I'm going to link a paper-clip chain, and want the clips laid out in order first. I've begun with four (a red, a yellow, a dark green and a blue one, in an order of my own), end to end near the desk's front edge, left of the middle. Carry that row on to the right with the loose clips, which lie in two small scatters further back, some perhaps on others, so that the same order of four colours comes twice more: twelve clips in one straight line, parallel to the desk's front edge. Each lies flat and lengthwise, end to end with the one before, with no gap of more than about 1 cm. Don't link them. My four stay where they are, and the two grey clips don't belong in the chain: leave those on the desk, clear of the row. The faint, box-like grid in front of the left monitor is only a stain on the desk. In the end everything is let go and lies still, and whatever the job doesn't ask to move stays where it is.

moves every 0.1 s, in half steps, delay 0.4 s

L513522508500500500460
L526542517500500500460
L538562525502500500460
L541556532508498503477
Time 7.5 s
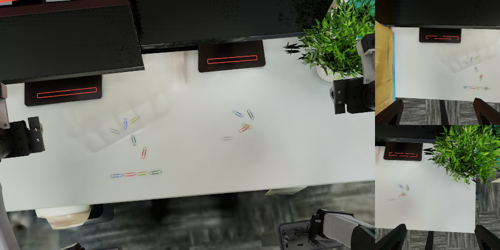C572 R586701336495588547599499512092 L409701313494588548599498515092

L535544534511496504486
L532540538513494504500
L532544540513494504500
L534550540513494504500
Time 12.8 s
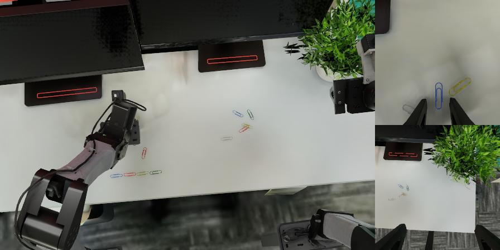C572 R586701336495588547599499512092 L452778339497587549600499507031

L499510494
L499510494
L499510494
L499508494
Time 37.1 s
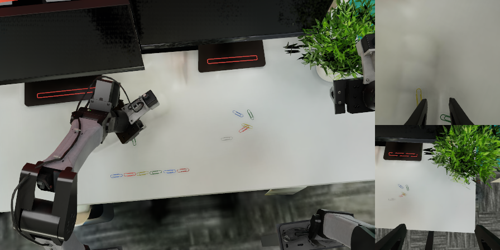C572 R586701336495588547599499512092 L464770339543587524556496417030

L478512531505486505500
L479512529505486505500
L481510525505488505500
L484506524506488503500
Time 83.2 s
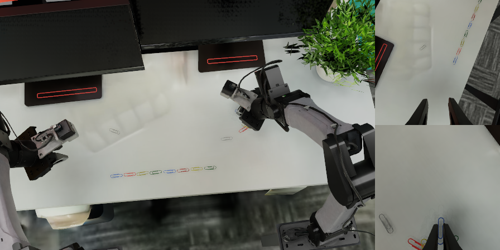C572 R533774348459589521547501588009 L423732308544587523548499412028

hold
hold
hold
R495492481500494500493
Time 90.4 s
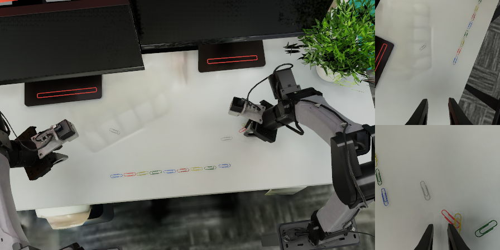C572 R538774334451587495526520595021 L423732308544587523548499412028

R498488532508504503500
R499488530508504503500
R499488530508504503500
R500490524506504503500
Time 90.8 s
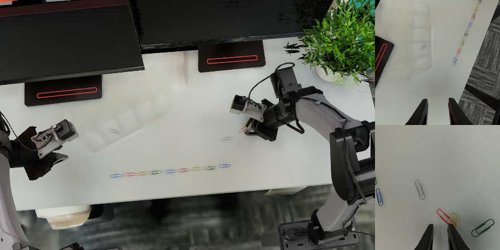C572 R539775335450587495527521594021 L423732308544587523548499412028

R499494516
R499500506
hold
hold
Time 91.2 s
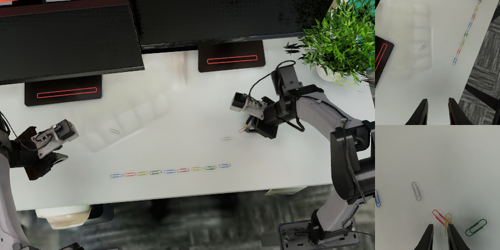C572 R539774337449586497527519594021 L423732308544587523548499412028

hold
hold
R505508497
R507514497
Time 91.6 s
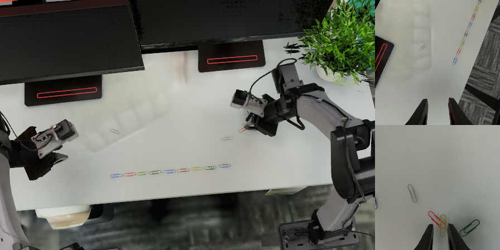C572 R539774339449586499528518594021 L423732308544587523548499412028

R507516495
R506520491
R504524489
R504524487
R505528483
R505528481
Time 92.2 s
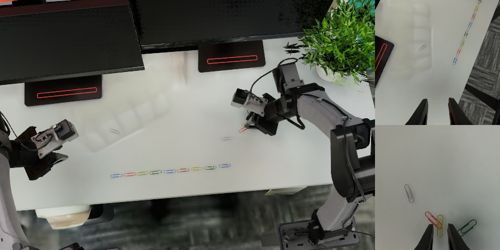C572 R539774340449586500529518594021 L423732308544587523548499412028

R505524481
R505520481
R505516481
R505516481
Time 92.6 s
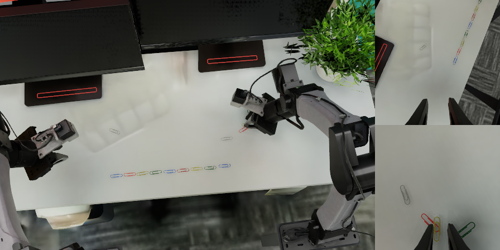C572 R539776341448586500529517594021 L423732308544587523548499412028

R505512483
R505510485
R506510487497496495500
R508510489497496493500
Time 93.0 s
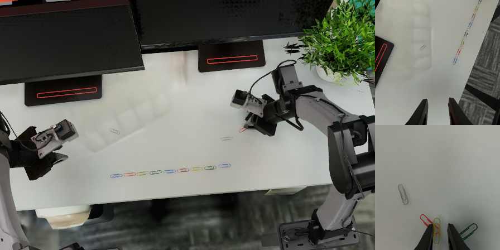C572 R539777340448585501529517594021 L423732308544587523548499412028

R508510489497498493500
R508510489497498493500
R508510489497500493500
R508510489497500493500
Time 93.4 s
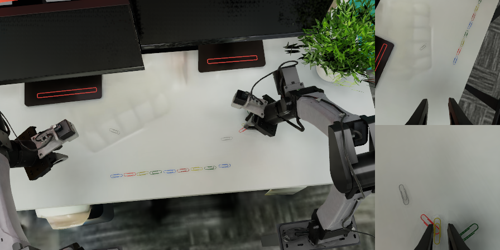C572 R539777340446584501529518594021 L423732308544587523548499412028

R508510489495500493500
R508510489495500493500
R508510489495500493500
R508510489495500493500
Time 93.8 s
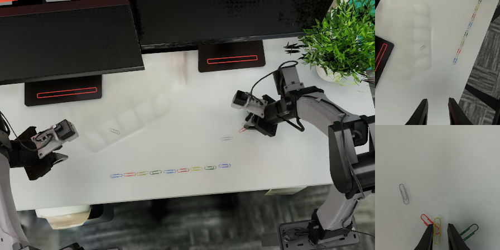C572 R539777340446584501528517595021 L423732308544587523548499412028

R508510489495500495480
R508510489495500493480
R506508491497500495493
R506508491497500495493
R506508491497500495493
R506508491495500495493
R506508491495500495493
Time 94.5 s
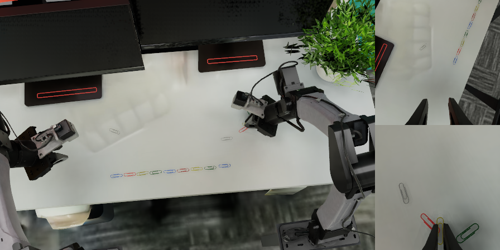C572 R539777340447585501528517595009 L423732308544587523548499412028

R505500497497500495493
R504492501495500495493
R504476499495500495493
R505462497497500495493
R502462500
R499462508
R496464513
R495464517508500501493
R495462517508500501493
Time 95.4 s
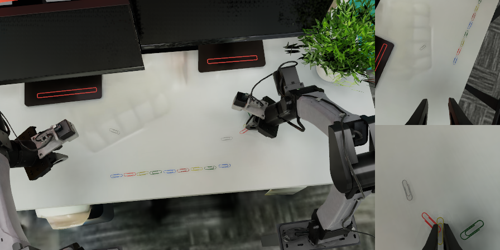C572 R540777338449586497528520594009 L423732308544587523548499412028

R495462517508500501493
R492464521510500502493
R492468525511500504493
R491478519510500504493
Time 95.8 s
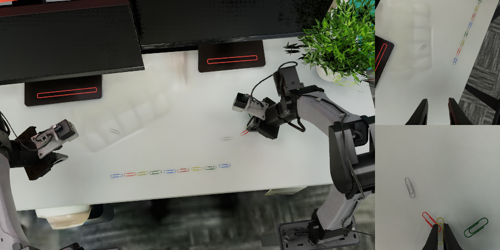C572 R540777337449586495528522593009 L423732308544587523548499412028

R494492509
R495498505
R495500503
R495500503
